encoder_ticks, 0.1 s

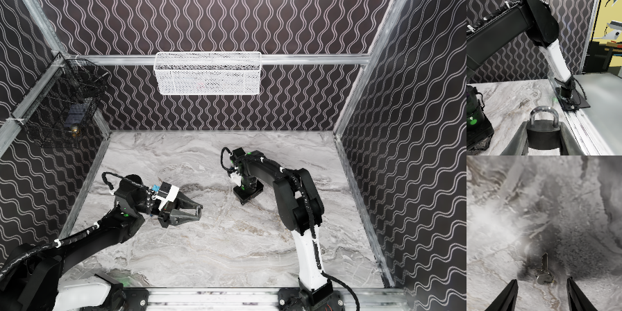R joints 28 123 92 -59 0 -11, 359 -121 20, -1 -1 -100, 62 -78 0, 51. L joints -24 73 31 40 77 2, 189 42 252, -18 -98 0, -98 18 2, 32. Camera -121 -66 892, 63 0 -78, 0 -100 0
2361,3451,3093,1375,2053,1920,51,1775,2883,2403,2498,2927,2073,32

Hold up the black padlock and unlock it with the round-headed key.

2354,3445,3056,1406,2052,1913,52,1776,2883,2403,2493,2922,2073,0
